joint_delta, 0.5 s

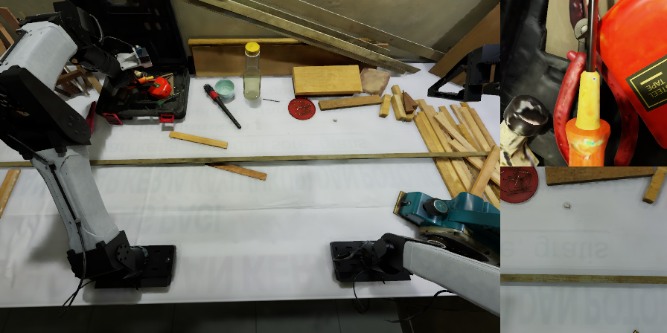R joints -13 76 96 -81 -6 -13, 281 -356 322, 48 -1 -88, 1 -100 1, 95. L joints 13 149 141 -59 12 78, 583 412 78, 41 -11 -90, -85 -40 -34, 20. Camera 63 10 539, 36 -1 -93, -2 -100 0

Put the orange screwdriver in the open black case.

L498503468556514506487
